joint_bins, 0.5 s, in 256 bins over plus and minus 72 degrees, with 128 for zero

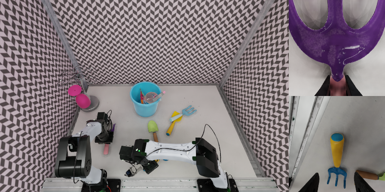R joints 78 121 100 -78 9 -44, 100 51 77, 10 -18 -98, 84 54 -1, 58. L joints 3 87 44 -43 0 3, 241 313 13, 5 0 -100, -1 -100 0, 23. Camera -106 69 884, 64 1 -77, 0 -100 -1

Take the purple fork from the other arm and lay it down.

128 128 128 128 128 128 159 128 127 127 129 128 128 139
